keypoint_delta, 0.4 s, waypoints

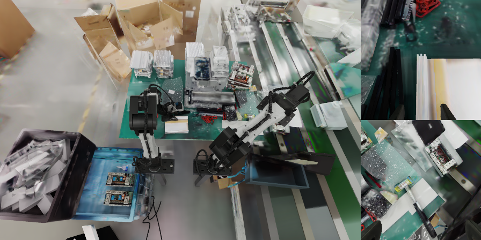R 453 665 391, 38 83 40, 72 0 -69, 94. L -5 873 475, 71 70 2, 4 -1 -100, 40. Camera 905, 2 89 46, 100 -2 0

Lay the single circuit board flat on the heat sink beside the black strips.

R500500500497500503503500497 L479428500488523527439531542
